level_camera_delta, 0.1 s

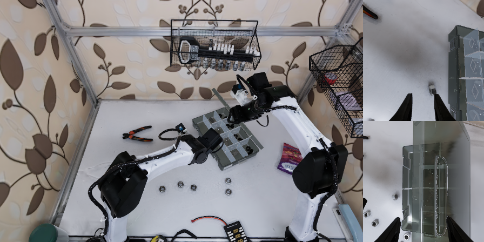R 214 679 564, -34 88 34, 89 18 41, 59. L 30 766 477, -12 78 62, 85 -25 47, 28. Camera 881, -1 78 63, 100 1 0

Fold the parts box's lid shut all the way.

R477498490504501504499 L450492474494506517499
